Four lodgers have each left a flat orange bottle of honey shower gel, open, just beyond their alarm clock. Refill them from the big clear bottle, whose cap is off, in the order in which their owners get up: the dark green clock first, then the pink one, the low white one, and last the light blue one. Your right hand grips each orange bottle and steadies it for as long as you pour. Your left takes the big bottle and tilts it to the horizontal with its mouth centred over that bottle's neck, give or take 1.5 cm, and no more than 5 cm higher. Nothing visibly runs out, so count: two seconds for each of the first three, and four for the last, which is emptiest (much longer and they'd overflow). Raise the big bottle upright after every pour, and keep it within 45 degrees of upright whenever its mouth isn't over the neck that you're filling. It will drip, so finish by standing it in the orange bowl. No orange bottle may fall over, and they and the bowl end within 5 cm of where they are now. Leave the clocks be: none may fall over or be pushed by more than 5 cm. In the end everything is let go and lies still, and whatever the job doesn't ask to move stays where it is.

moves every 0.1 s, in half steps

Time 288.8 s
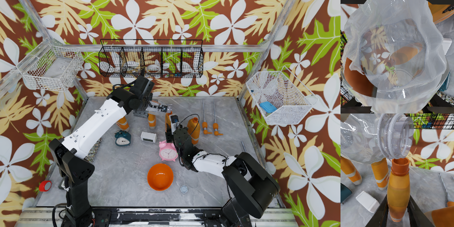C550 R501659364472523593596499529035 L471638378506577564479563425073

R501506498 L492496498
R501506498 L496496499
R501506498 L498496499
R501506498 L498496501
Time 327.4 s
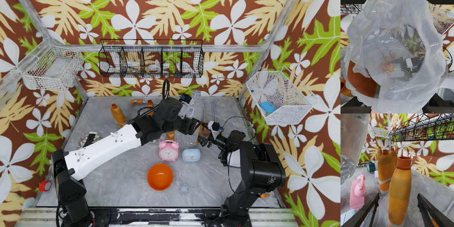C550 R537663357419501559559497581079 L525627347570548553569475432073

R527508470489498501500 L484426506547486494490
R531510471487498501500 L474442491545482494490
R530512473485500500500 L470458481541480495490
R525508476485502500500 L465476470539478494490
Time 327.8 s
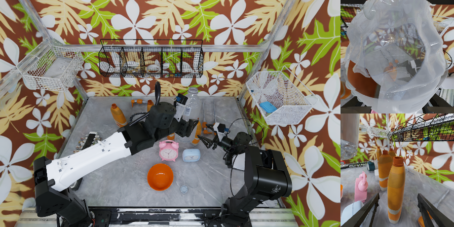C550 R543661354421503561561496579079 L520619342568537564572485432073

R526506482485506500500 L462486465538476492490
R524506488484508500500 L455498459534474491490
R523508492484510500500 L451502458532474488490
R515514492483506502500 L465496476526478488490
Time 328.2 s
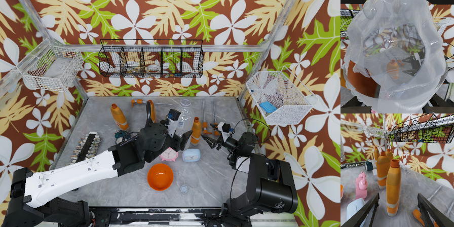C550 R547658353424505565565496576079 L513621332564528572576492435073

R514514495483508502500 L465502478524478488490
R513514497483510502500 L462510473522478487490
R513510499485510500500 L462520471519480491490
R515506500486512498500 L461528467517480492490
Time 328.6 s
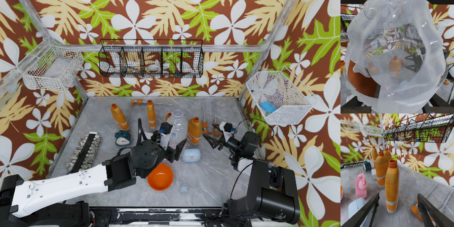C550 R549657352427507567567497574079 L508624325561521577579494439073

R516508502486512498500 L457528468517480490490
R516506502486512498500 L458532470517480490490
R515504504486512498500 L457540468515480492490
R515502506486512498500 L456542469515480492490
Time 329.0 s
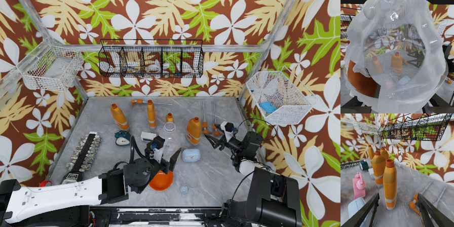C550 R551656352431510571572497570079 L502631318558515580582495442073

R512500508488510499500 L457542474513482491490
R512498508490510497500 L455546475512482493490
R512500508490510497500 L458544480510482492490
R511498507490510497500 L460544479510484494490
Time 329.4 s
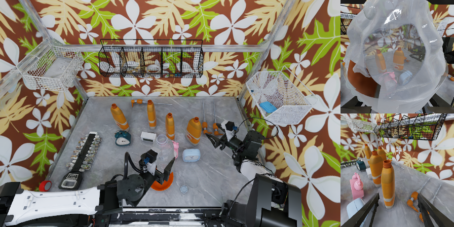C550 R553655352434513574575497566079 L496638312555512583584496445073

R511500507492508500500 L470532488507486496490
R507502506492506500500 L475530493506486500490
R505504505492504500500 L478528496506488502490
R505502505494504500500 L479534494505490504490
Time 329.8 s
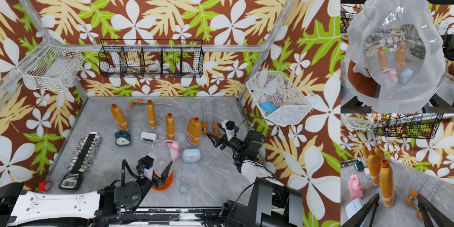C550 R553655352437515576577497564079 L494641310553509584585495447073

R503498505494504500500 L481538493505492505490
R503498505 L483536493505492505490
R501498502 L485532496505492505490
L485534496504494507490
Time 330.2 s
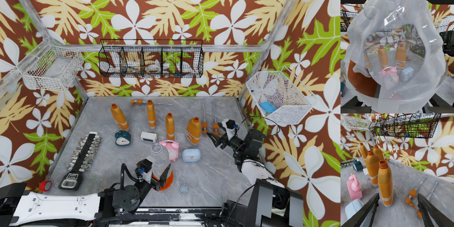C550 R554654353438517577578499563079 L492644309552509585585496448073

R500500500 L485536496502494509490
L485536496502494509490
L488530497502494507490
L487528501502492507490
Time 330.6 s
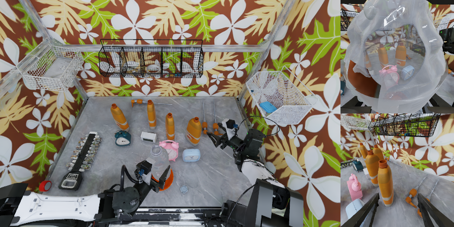C550 R554654353438517577578500563079 L492646308552509585585497448073

L489524501503492505490
L489524501503494505490
L489524501502494507490
L489526501502494507490
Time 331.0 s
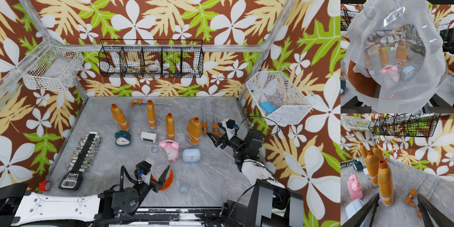C550 R554654353438517577578500563079 L491646308552509585586497449073

L493522502502494507490
L498518501502496507490
L499512502
L500506500
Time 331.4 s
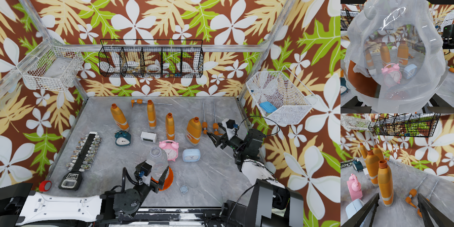C550 R554654353438517577578500563079 L490648308549509586587499450073

hold
hold
hold
hold
L500522500
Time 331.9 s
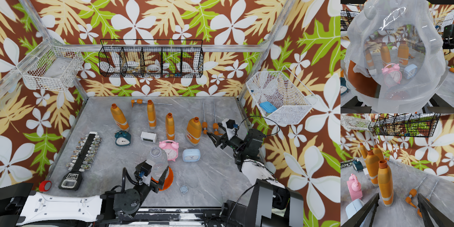C550 R554654353438517577578500563079 L490648308549509587587500451073

L500544500501500498490
L498566499
L500568500500500494490
L500552500501500490490
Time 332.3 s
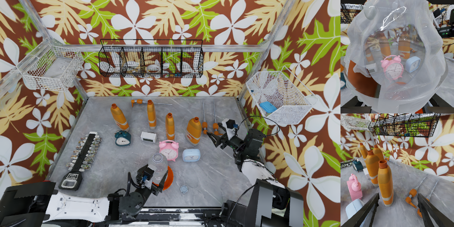C550 R554654353438517577578500563079 L490662308549513586587504450073

L502538501500500484490
L504526501500500485490
L504520501499500487490
L504510501501500488490
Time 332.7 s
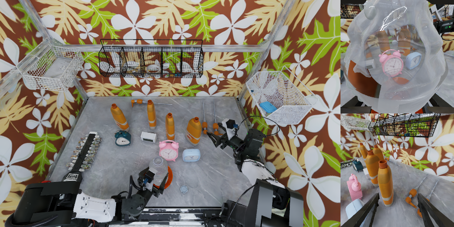C550 R554654353438517577578500563079 L490669308549511587587502451073

L502510501500500492490
L502508501
L500508500
L500508500498502501522
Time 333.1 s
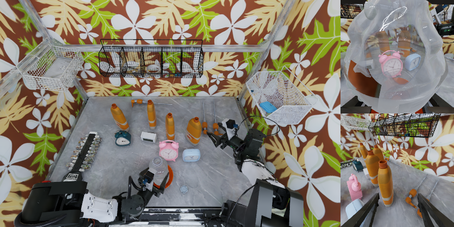C550 R554654353438517577578499563079 L490669308549509587587500451075

L500508500498502501522
L500510500498502501515
L500514500
L498516499498502506500
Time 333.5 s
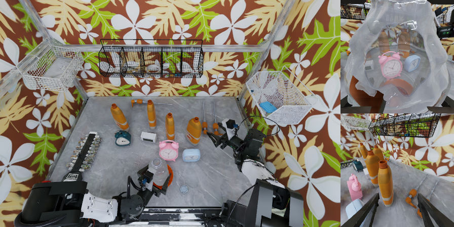C550 R554654353438517576578499563079 L490668308549507587587498451093

L498516499498500506500
L489518493498500508500
L483518487496498507500
L471516471497498510500
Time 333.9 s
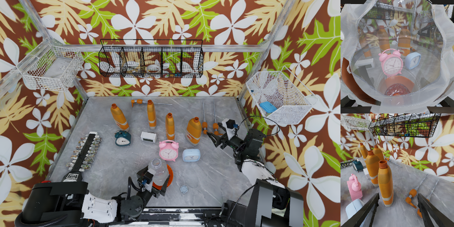C550 R554654353438517576578499563079 L489670307549510586587500450093

L464508459500496508500
L458492449501494511500
L457482447503492513500
L456456449502492509500
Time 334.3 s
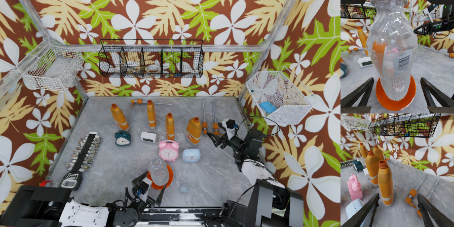C550 R554654353438517576578499563079 L485668297552511585585502448093

L452444454504490509500
L461430467501492502500
L473418476501492498500
L482446491501492502500
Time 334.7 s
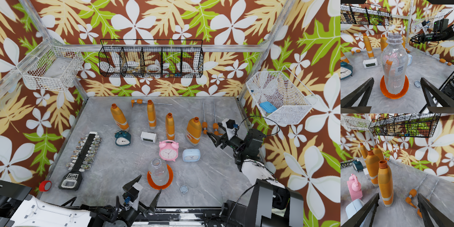C550 R554654353438517576578499563079 L482655290552509585585496448093

L486478498502492507500
L489504503503494511500
L493504502504496509500
L496498501503496505500
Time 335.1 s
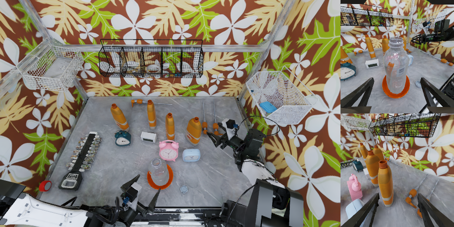C550 R554654353438517576578499563079 L480654290551510586586499449093

L496496499
L498494499
L500492500
L500494500
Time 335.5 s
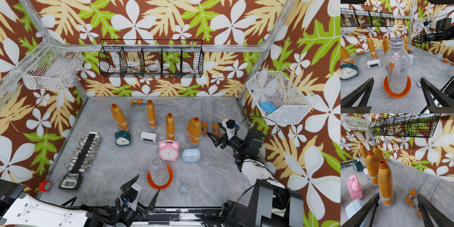C550 R554654353438517576578499563079 L480654290549510586587500450093

hold
hold
hold
hold
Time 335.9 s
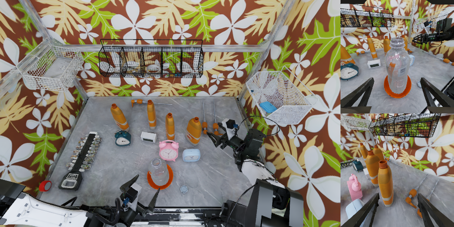C550 R554654353438517576578499563079 L480654290549510587587500451093

hold
hold
hold
hold
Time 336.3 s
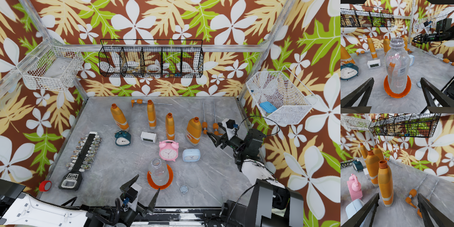C550 R554654353438517576578499563079 L480654290549510587587500451093

hold
hold
hold
hold
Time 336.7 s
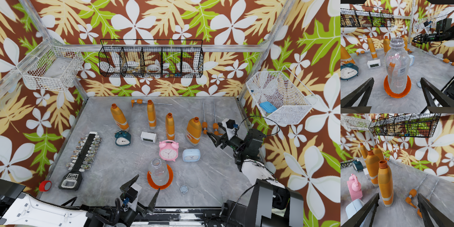C550 R554654353438517576578499563079 L480654290549510587587500451093

hold
hold
hold
hold
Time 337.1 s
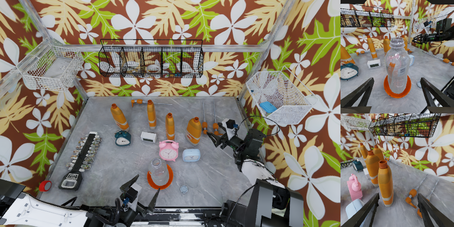C550 R554654353438517576578499563079 L480654290549510587587500451093

done
